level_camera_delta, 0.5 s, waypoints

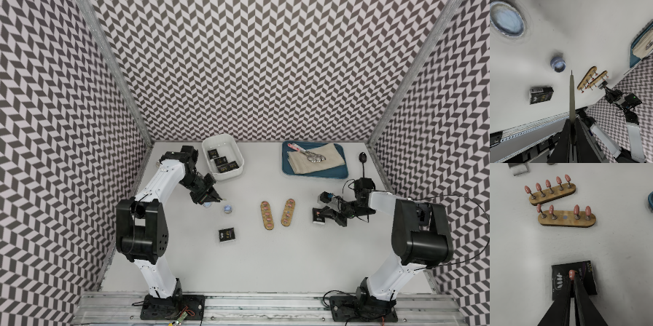R 300 849 421, -68 71 19, 29 2 96, 7. L -104 746 432, 61 79 -5, 68 -48 56, 8. Camera 884, -1 78 63, 100 1 0

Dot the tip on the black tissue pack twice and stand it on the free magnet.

R500477503508500499496 L501500500500500500492
